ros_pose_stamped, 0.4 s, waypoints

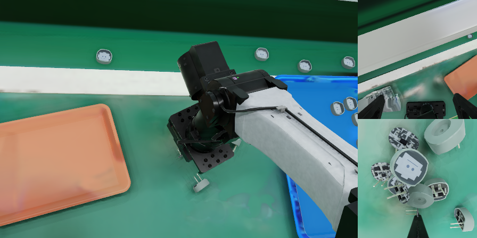R 248 -138 27, 0 -1 -100, -70 -71 1, 1. L 189 353 302, 47 -1 -88, 0 -100 1, 95. Camera 0 1 705, 40 -15 -90, 25 -93 26
right_pose: {position: {x: 0.2479, y: -0.1378, z: 0.0266}, orientation: {x: 0.925, y: -0.381, z: 0.000, w: 0.004}}
right_gripper: {position: 0.0010}
left_pose: {position: {x: 0.1892, y: 0.3534, z: 0.3021}, orientation: {x: 0.970, y: -0.001, z: 0.242, w: 0.003}}
left_gripper: {position: 0.0945}

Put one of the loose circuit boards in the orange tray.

right_pose: {position: {x: 0.1852, y: -0.0192, z: 0.0776}, orientation: {x: 0.944, y: -0.328, z: -0.005, w: 0.005}}
right_gripper: {position: 0.0000}
left_pose: {position: {x: 0.1892, y: 0.3533, z: 0.3022}, orientation: {x: 0.970, y: -0.001, z: 0.242, w: 0.003}}
left_gripper: {position: 0.0946}
